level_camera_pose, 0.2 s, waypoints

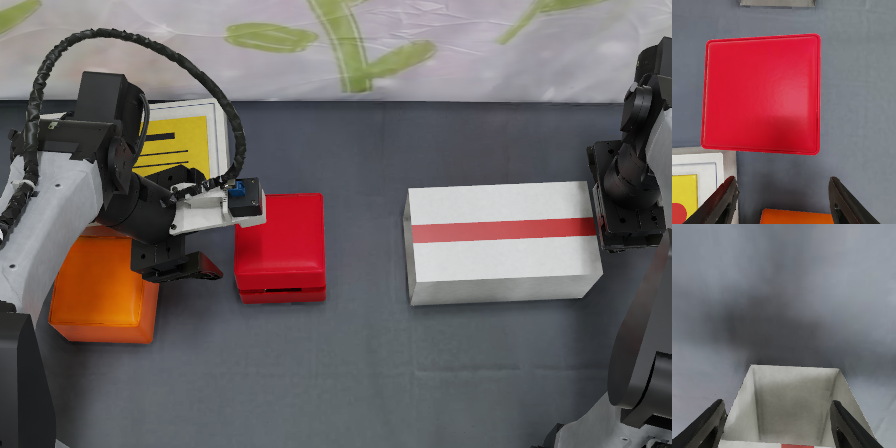R 306 869 375, 6 100 5, 5 5 -100, 74. L -132 846 330, 50 87 2, 5 -1 -100, 65. Camera 954, 0 92 39, 100 0 0
R576717344506600505505505400074 L467711333550587502505499400065

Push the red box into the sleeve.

R575720340508600500504499400075 L467711333550587502505500400065
